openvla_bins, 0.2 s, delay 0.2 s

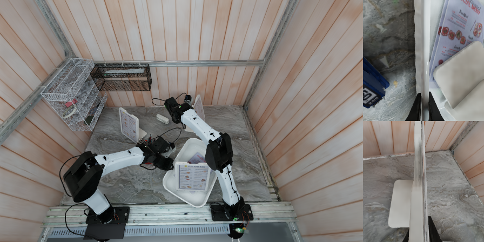R 69 -32 893, 48 -9 87, 87 10 -47, 14. L -58 260 846, 49 54 69, 78 8 -62, 10. Camera 883, -1 -63 -77

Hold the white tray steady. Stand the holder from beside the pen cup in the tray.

128 127 128 128 127 129 0 128 128 128 127 128 128 11
